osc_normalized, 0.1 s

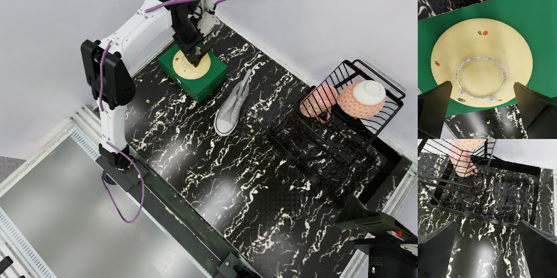R 335 -285 346, 92 19 -34, 20 -98 -2, 84. L 462 369 131, 33 -10 -94, -30 -95 0, 83. Camera 149 -5 763, 18 16 -97, 67 -74 0

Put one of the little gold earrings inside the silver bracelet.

[0.000, 0.000, 0.000, 0.000, 0.000, 0.000, -1.00, -0.040, 0.010, 0.069, 0.003, 0.006, 0.030, -0.99]
